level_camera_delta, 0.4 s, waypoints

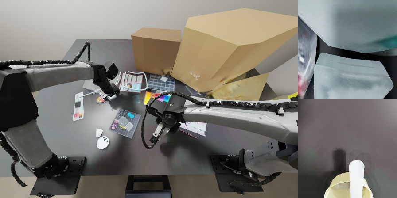R 96 509 118, 4 100 -1, -74 4 67, 8. L -229 526 312, 0 100 2, 76 -1 65, 61. Camera 541, 1 87 50, 100 -1 0

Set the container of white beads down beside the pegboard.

R498492496503496507494 L497504499500500499501
